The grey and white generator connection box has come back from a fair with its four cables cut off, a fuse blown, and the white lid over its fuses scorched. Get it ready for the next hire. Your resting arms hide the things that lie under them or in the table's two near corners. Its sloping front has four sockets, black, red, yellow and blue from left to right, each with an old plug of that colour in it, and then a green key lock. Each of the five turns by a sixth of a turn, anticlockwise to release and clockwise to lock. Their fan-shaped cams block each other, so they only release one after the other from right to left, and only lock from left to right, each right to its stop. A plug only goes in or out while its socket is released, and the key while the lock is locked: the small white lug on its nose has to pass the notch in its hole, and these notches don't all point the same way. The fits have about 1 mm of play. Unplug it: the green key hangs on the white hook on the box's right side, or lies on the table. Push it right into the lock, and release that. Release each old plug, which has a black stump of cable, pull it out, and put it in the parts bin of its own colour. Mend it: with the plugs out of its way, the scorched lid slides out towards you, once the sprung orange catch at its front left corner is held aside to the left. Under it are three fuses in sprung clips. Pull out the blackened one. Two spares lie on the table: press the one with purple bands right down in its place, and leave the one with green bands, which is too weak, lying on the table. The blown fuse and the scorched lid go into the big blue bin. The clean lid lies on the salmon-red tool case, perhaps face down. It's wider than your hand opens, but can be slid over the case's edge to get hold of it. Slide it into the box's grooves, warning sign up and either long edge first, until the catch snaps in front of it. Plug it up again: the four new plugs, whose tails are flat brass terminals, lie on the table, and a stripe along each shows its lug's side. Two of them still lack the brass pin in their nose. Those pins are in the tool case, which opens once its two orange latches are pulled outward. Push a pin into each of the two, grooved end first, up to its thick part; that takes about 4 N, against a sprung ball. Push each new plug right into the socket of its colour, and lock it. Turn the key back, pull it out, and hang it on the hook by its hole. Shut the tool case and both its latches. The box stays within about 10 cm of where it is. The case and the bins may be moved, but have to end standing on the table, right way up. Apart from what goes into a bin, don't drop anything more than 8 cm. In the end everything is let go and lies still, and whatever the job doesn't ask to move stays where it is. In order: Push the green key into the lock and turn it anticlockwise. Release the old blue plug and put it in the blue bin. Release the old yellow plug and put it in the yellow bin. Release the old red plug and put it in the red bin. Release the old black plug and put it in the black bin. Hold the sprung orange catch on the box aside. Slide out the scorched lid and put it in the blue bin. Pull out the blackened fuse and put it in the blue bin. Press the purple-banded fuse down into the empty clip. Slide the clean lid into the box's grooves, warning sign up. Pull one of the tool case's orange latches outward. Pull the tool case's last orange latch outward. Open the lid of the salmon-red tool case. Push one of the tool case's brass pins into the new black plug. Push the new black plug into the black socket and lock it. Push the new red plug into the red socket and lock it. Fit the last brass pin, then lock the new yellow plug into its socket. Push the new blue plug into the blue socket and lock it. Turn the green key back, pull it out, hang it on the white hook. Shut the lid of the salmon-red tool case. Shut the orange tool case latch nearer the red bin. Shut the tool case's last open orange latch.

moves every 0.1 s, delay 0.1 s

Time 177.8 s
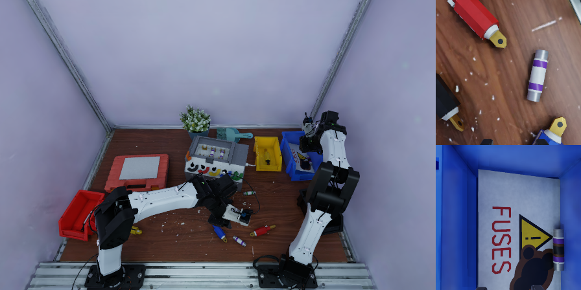C550 R599685405498588548600500503031 L514699321543589483458502409030

L509505482497511499500
L507505483497510499500
L507504485497509499500
L506503486497508499500
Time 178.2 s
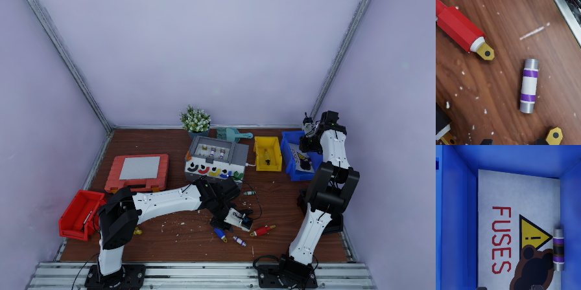C550 R599685405498588548600500503031 L515701318542588480451503413030

L507503486496508499500
L506502487496507499500
L504502489496506499500
L502501491496504500500
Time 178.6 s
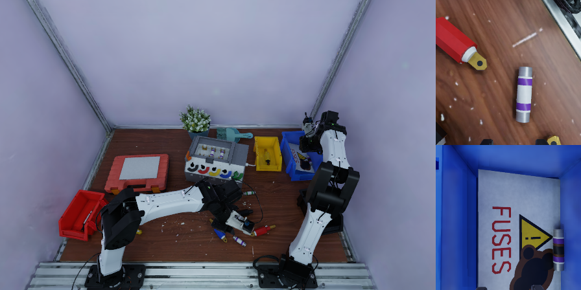C550 R599685405498588548600500503031 L517701316542588478447504415030

L502501492496503500500
L502501492496503500500
L502501492496503500500
L500501493497503500500
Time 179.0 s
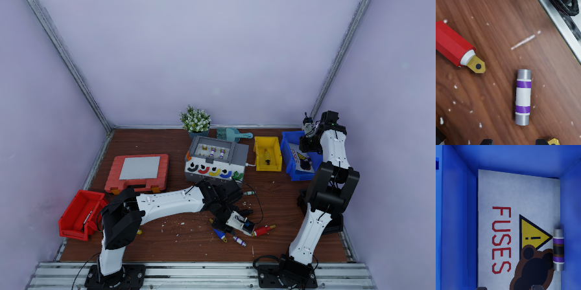C550 R599685405498588548600500503031 L517701316542588477446503416030

L499501494497502500500
L498500496
L498501498
L498501499
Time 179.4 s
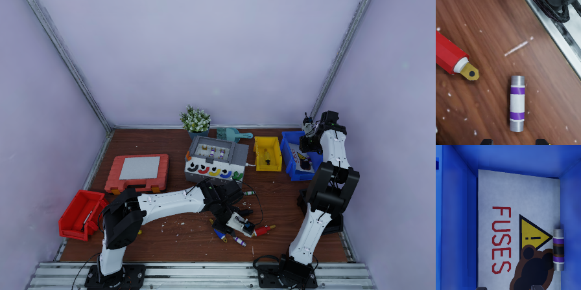C550 R599685405498588548600500503031 L518701314542587474444501417030

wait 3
L500503500
L501506499
L503509498
L503510498
L504511498
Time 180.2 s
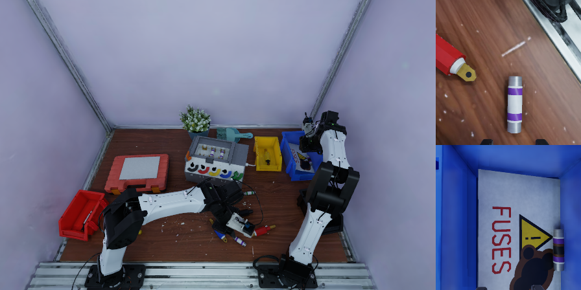C550 R599685405498588548600500503031 L518702314541587473444501417030

L504511498
L504512498501500500500
L503513497
L503513498
